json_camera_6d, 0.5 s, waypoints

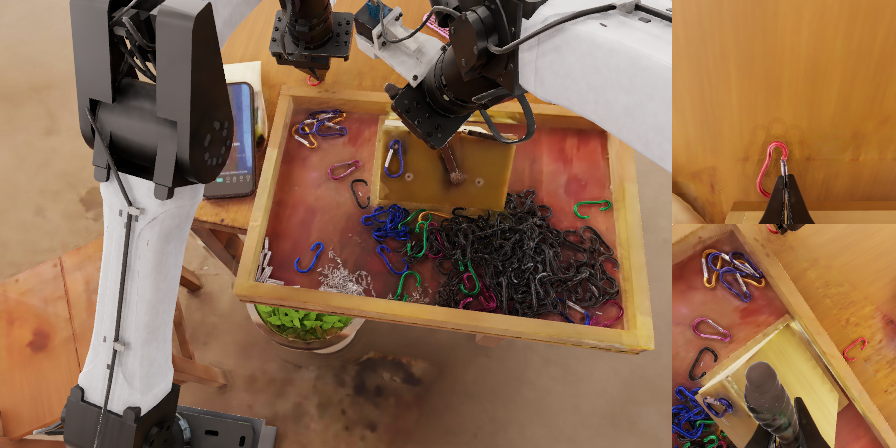R 99 -129 545, -13 2 99, 69 -72 10, 14. L -22 -220 686, 10 28 95, 99 11 -13, 3. Camera 554, -8 -39 -92
{"right": {"position": [0.099, -0.129, 0.545], "rotation": [-0.717, -0.693, -0.078, 0.685, -0.721, 0.105], "gripper": 0.014}, "left": {"position": [-0.022, -0.220, 0.686], "rotation": [0.143, -0.953, 0.267, 0.985, 0.110, -0.132], "gripper": 0.003}}

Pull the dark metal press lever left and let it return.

{"right": {"position": [0.080, -0.132, 0.537], "rotation": [-0.716, -0.691, -0.103, 0.678, -0.723, 0.136], "gripper": 0.012}, "left": {"position": [-0.022, -0.222, 0.682], "rotation": [0.141, -0.955, 0.260, 0.985, 0.110, -0.132], "gripper": 0.000}}
